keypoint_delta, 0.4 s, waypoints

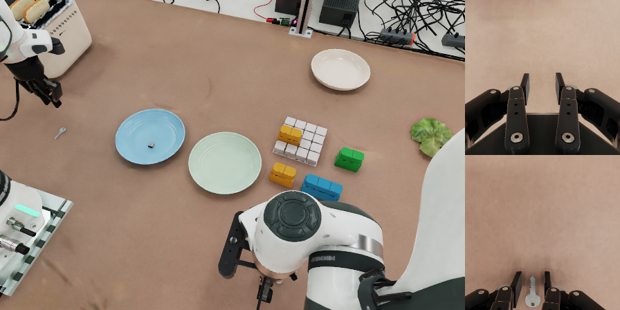R 82 706 141, 1 100 0, 30 0 95, 30. L -537 661 620, 0 100 0, 94 0 -34, 35. Camera 719, 0 84 55, 100 0 0

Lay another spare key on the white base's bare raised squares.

R500500500501500504498500496 L500500500496500502504500499
